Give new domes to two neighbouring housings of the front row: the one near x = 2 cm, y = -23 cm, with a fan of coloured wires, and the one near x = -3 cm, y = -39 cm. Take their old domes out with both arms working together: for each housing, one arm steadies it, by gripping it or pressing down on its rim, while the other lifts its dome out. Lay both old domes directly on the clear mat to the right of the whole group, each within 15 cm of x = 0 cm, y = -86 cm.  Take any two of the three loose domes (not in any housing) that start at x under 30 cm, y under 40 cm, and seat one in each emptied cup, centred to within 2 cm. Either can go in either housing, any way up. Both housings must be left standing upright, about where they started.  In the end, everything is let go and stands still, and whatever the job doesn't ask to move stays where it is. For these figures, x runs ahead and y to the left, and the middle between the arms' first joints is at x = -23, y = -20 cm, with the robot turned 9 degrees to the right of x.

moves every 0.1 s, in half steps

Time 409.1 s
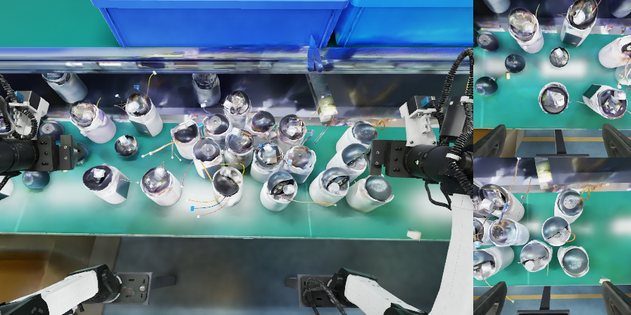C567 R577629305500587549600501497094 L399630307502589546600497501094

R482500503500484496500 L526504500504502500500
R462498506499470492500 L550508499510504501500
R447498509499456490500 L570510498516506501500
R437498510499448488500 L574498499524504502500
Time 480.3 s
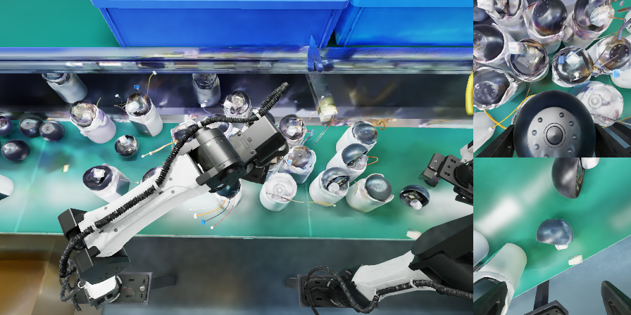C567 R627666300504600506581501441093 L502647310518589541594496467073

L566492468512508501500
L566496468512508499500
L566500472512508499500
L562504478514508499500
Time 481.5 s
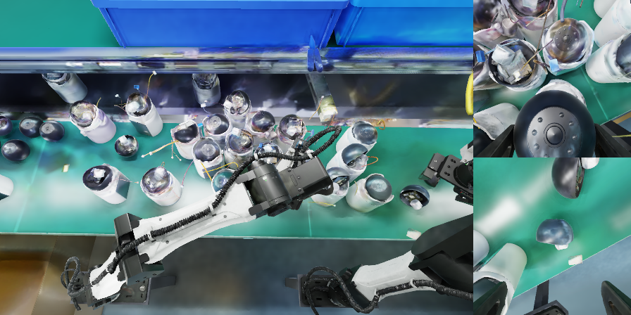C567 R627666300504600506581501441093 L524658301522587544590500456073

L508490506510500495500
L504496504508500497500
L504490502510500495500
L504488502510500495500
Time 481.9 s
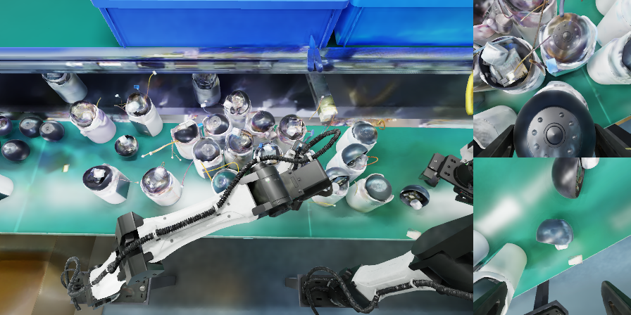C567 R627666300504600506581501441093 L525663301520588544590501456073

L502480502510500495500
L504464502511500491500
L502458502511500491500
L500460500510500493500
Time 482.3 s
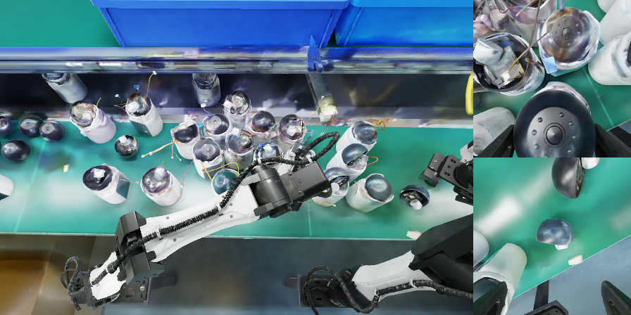C567 R627666300504600506581501441093 L525665301521588544590501456073

L498458500510500493500
L498458500510500493500
L496458500508500493500
L498458500506500492500
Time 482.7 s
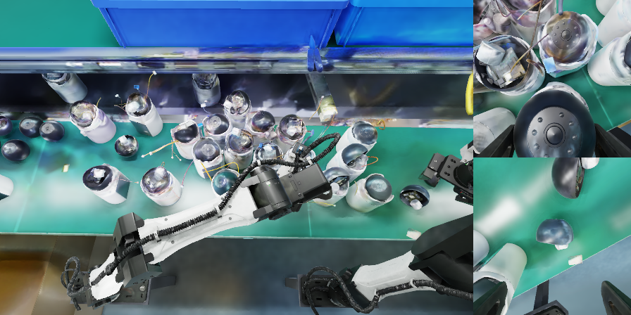C567 R627666300504600506581501441093 L525663301522586546590501456073

L498468502504500494500
L500486502
hold
L502504500
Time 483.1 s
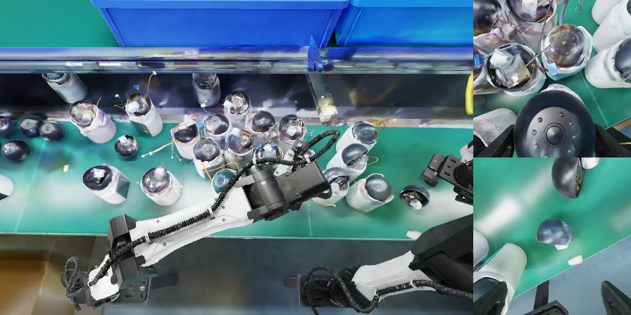C567 R627666300504600506581501441093 L525659301524585548590500456073

L502504500
L502504500
L502504500
L502504500
L502504500
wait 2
L502504500
L500506500
L500508500
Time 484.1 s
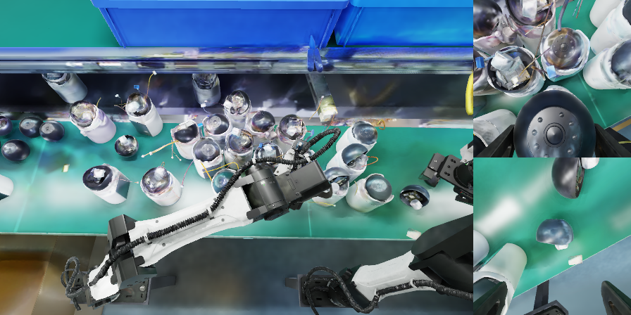C567 R627666300504600506581501441093 L525658301524584548590499456073

L498512500
L498512500
L498512498
L498510498
L500516498
L502522496
L504526494
L504530494
L504536494
L504538496
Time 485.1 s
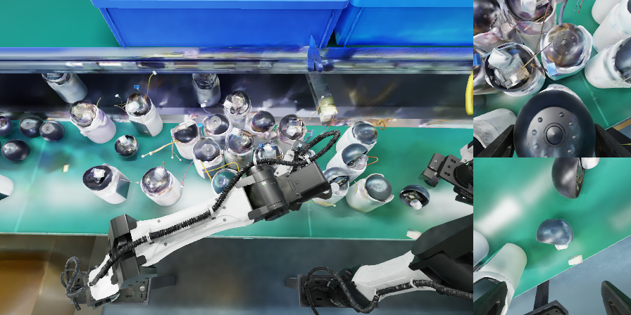C567 R627666300504600506581501441093 L525660301523585547590500456073

L506534496
L508530499
L508526499
L508526497
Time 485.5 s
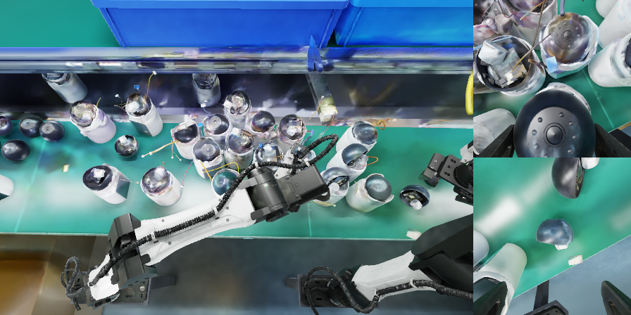C567 R627666300504600506581501441093 L525664301522586547590501456073

L508522497
L506520496
L506518496
L506516496
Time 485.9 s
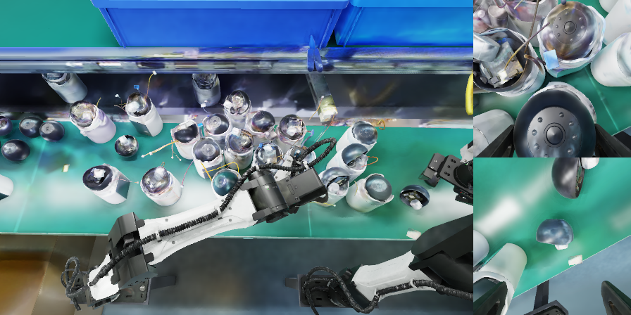C567 R627666300504600506581501441093 L525668301521586547590502456073

L506512496
L504512498
L504512498
L504510498
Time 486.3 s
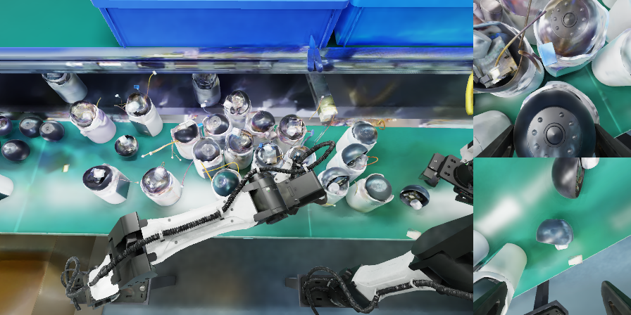C567 R627666300504600506581501441093 L525671301521586547590502456073

L504506498
L502506498
L500504498
L500500500500500500500
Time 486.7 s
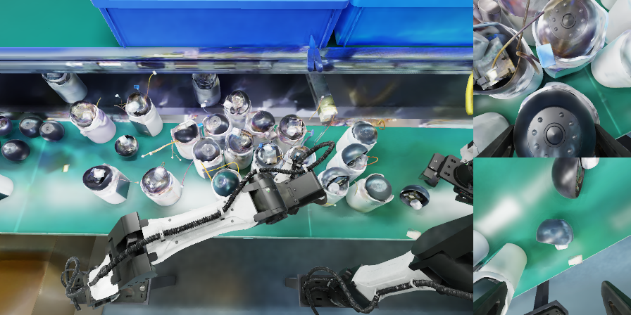C567 R627666300504600506581501441093 L526671301522585547590501456073

hold
hold
hold
L500498500500500500518
L500496500500500500518
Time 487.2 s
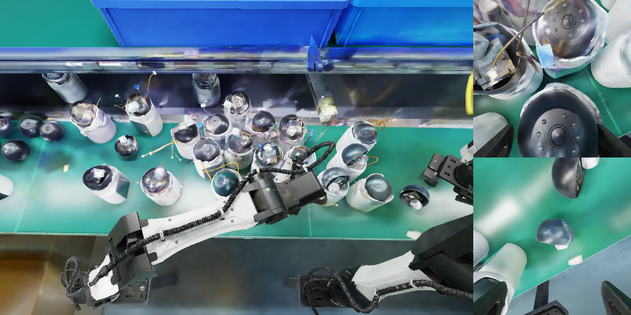C567 R627666300504600506581501441093 L526671301522585547590501456084

L500494500500500500511
L500494500
L498476496
L497458492
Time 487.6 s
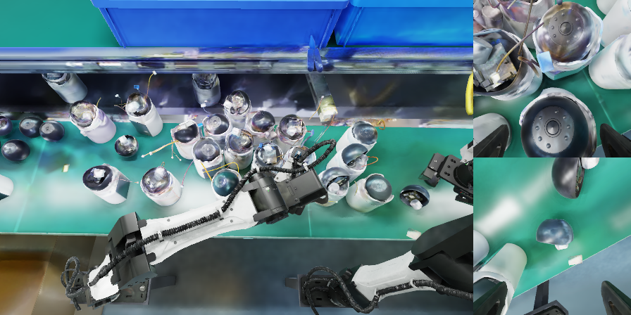C567 R627666300504600506581501441093 L527668302524585548590500456090

L485440485
L475434478
L450444473496500508500
L428450473496500508500
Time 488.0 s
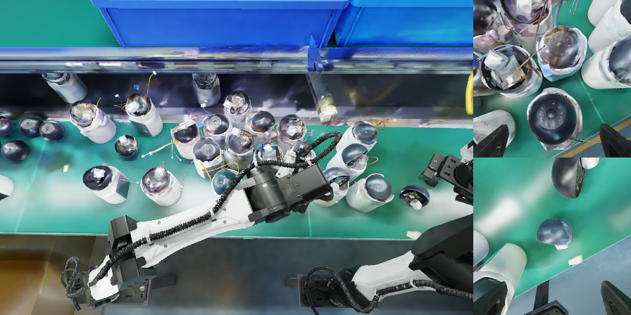C567 R627666300504600506581501441093 L526659300524584548590499455090

L413458475496498508500
L413454478
L425456483
L445474488
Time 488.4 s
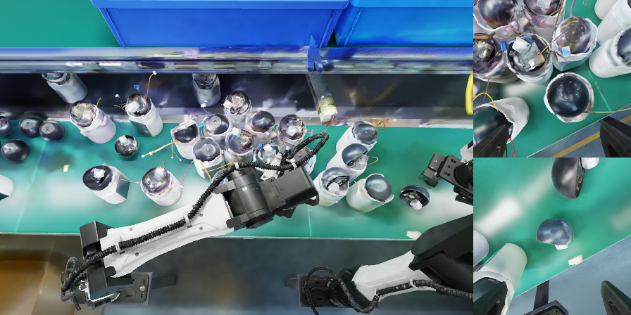C567 R627666300504600506581501441093 L517653297523585547589500455090

L450486495
L452492497
L450490499
L456480499
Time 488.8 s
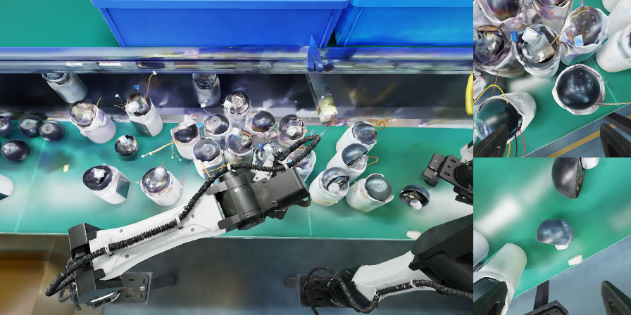C567 R627666300504600506581501441093 L512654296521586547590503456090

L460476497
L462478498
L464482498
L468484500
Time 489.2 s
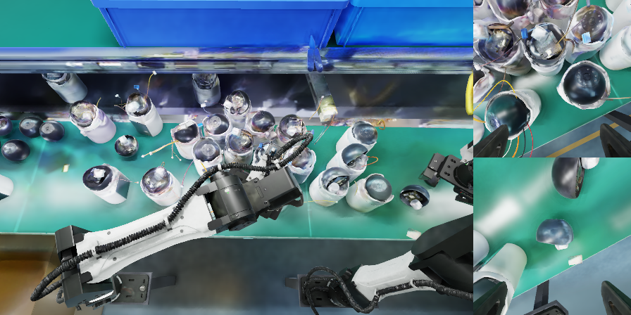C567 R627666300504600506581501441093 L509653296520586547590503456090

L474484500
L480486499
L484486499
L484486499
L484486499
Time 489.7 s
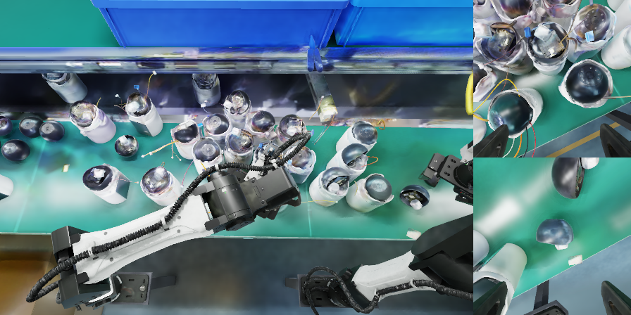C567 R627666300504600506581501441093 L508653296520586547590503456090

L484486499
L488486501500500494500
L496490502
hold
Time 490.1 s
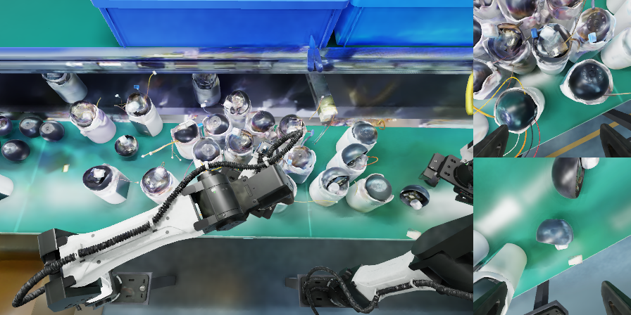C567 R627666300504600506581501441093 L505650296522585547590501456090

L504504500
L502504500
hold
hold
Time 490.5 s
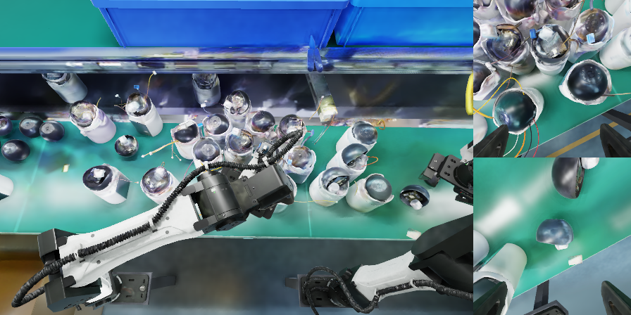C567 R627666300504600506581501441093 L506651296523585547590501456090

hold
hold
hold
hold
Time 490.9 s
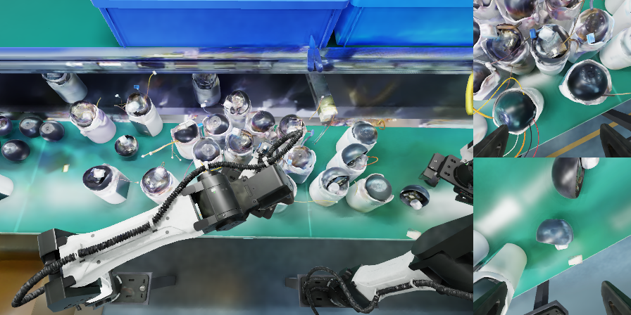C567 R627666300504600506581501441093 L506651296523585547590501456090

hold
hold
hold
hold
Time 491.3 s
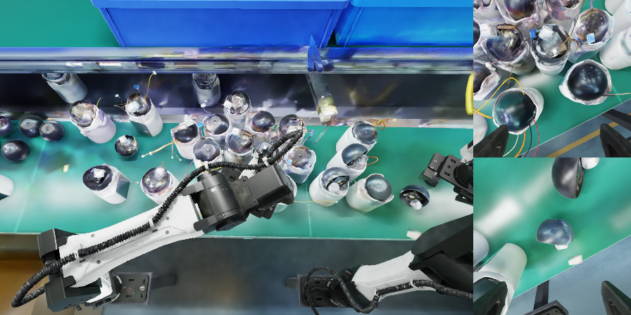C567 R627666300504600506581501441093 L506651296523585547590501456090

hold
hold
hold
hold
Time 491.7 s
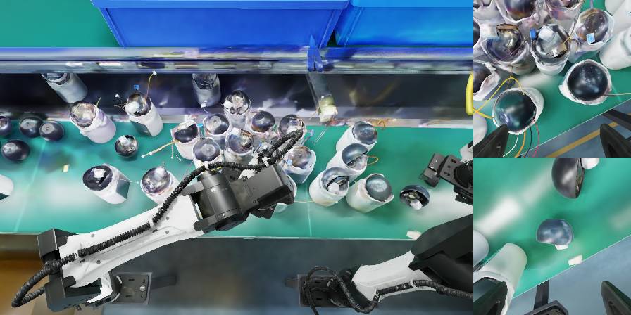C567 R627666300504600506581501441093 L506651296523585547590501456090

done
